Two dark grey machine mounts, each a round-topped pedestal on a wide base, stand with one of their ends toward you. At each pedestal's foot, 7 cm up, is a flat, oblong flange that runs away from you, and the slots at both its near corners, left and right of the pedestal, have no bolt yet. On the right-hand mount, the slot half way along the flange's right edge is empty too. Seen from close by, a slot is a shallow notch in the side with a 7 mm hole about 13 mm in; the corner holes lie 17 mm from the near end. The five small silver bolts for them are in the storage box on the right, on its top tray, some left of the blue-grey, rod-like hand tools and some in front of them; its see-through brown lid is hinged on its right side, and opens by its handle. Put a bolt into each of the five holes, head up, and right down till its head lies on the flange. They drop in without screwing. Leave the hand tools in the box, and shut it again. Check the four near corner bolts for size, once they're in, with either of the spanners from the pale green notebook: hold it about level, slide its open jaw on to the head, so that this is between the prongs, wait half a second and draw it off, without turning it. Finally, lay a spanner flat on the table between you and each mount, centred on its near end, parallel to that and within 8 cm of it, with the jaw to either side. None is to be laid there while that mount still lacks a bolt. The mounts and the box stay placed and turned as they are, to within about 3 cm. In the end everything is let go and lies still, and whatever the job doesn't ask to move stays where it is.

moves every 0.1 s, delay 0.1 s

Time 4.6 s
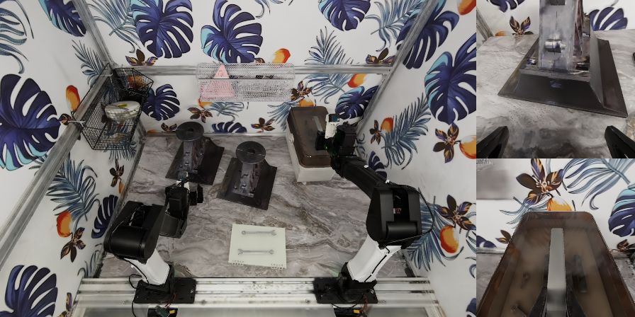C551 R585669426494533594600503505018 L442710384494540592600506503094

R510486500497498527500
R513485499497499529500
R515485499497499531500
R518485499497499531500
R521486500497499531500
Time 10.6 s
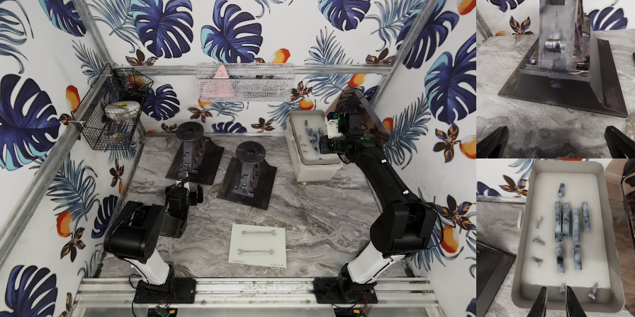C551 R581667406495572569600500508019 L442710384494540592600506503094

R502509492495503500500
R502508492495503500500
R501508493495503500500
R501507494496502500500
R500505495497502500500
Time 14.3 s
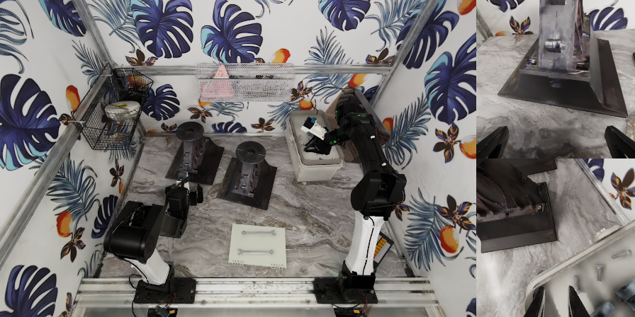C551 R566676408442577528545502589023 L442710384494540592600506503094

hold
R502508509
R504515517502501499500
R505522523
R506525525503501499500
R505521521503501499500
R504516516504501499500
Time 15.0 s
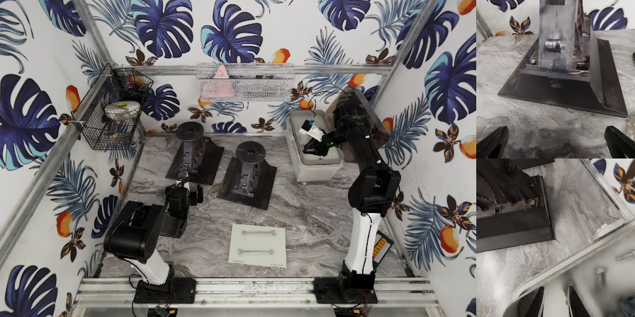C551 R567685412442577526546504589023 L442710384494540592600506503094

R503511511503500499500
R502511508
R502507507
R502506506
R502505505
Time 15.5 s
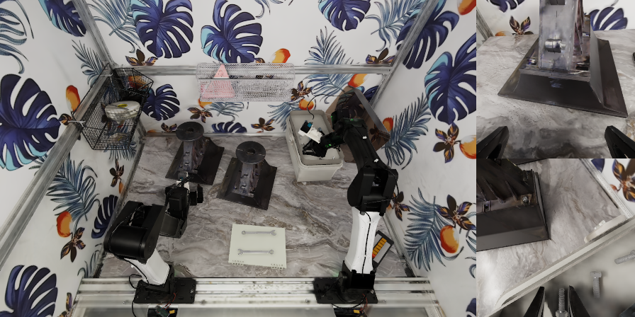C551 R567687414442577527546503589023 L442710384494540592600506503094

R502504504
R502504503
R502504502
R501502502
R501502501
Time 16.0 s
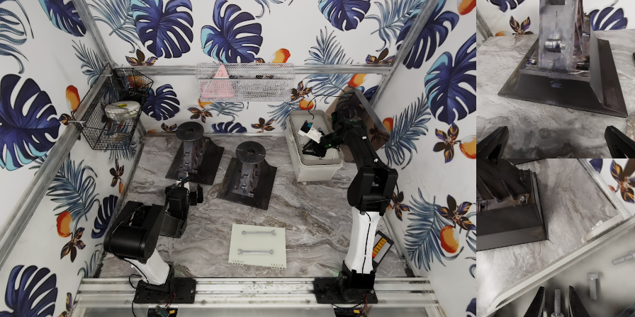C551 R568688415442577528546501589023 L442710384494540592600506503094

R501502500
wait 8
R500501500499501500477
R501501500499501500477
R500502496497500500491
R500502493496500500494
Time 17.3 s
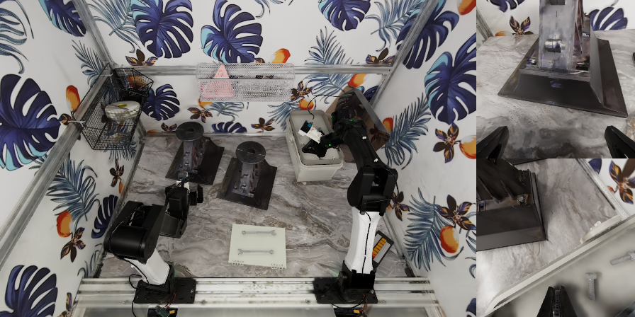C551 R568688415442576529546501589006 L442710384494540592600506503094

R499491489496501500495
R499479485497501500494
R492461481501503499495
R485442478506504499495
R467445462506504500495
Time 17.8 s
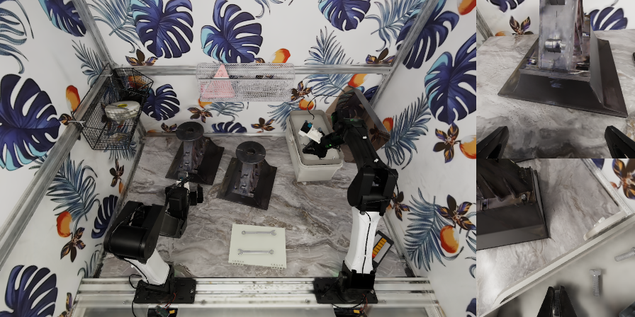C551 R568687412444579527548504588006 L442710384494540592600506503094

R448452448506503501495
R437465441505502502495
R435474447506503502495
R440479455507505503495
R443480458508507503495
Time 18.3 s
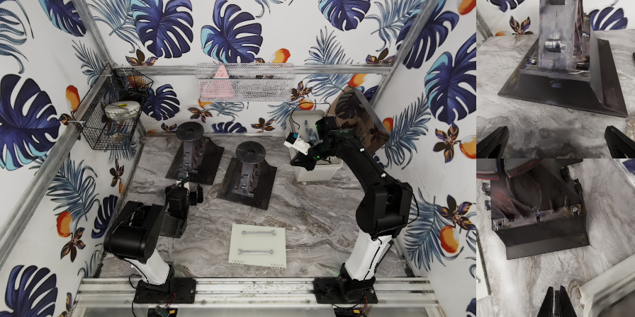C551 R545682387446581523546505589006 L442710384494540592600506503094

R443478459509508504495
R441476459509508504495
R439477461509507505495
R439479463509507506495
R437484465509507507495
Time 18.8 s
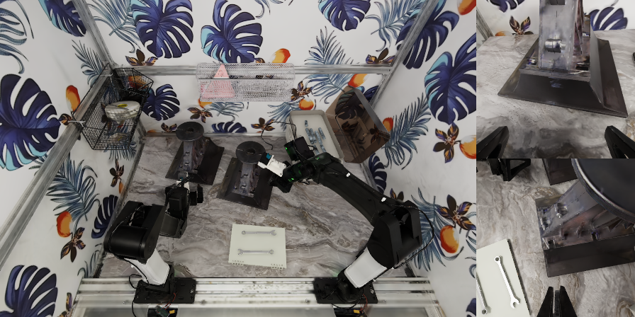C551 R518684364448582525545502589006 L442710384494540592600506503094

R435486467508507509495
R430491473508505510495
R427497480508503511495
R431515497506504509495
R436529511504504508495
